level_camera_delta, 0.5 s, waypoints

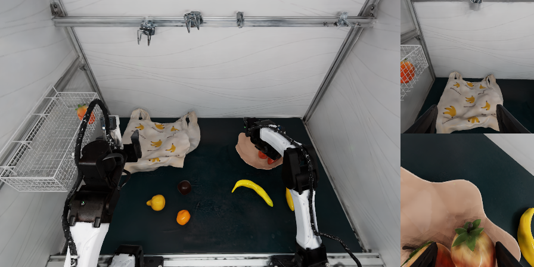R 361 835 596, 63 77 15, 52 -27 -81, 68. L -228 494 419, -3 18 98, 100 0 3, 71. Camera 902, 0 76 65, 100 -1 0

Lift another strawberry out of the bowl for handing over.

R500502495497499500501 L500500500500500500500
